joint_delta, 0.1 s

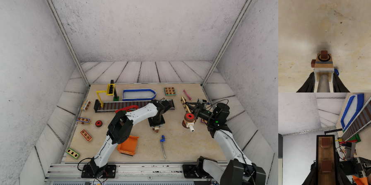R joints -14 61 34 13 -63 84, 312 -230 257, 65 75 -11, -16 -1 -99, 31. L joints -52 128 110 -68 5 -64, 263 -60 65, -4 -9 -99, 20 -98 9, 30. Camera -125 54 880, 66 1 -75, 0 -100 -1

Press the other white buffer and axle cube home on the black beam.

R500500500500500500469 L539412393665597743470
